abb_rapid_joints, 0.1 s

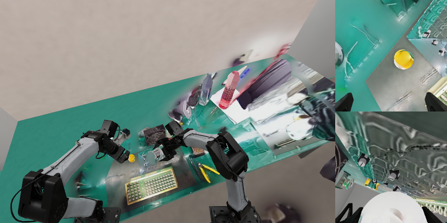R joints 38 116 73 -22 -39 96, 286 44 55, -12 70 -70, -79 -49 -36, 71. L joints -12 80 55 -51 5 21, 270 239 103, 21 -13 -97, -55 -83 -1, 93. Camera -103 -30 876, 65 2 -76, 0 -100 -2
T_ROB_R: MoveAbsJ [37.6,115.6,72.6,-21.6,-39.0,96.2], vmax, fine, tool0;
T_ROB_R: g_MoveTo 70.8;
T_ROB_L: MoveAbsJ [-11.8,80.2,54.7,-51.2,4.9,20.9], vmax, fine, tool0;
T_ROB_L: g_MoveTo 93.2;

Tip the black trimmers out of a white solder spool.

T_ROB_R: MoveAbsJ [40.4,104.3,72.7,-18.2,-24.9,86.6], vmax, fine, tool0;
T_ROB_R: g_MoveTo 29.7;
T_ROB_L: g_MoveTo 94.2;
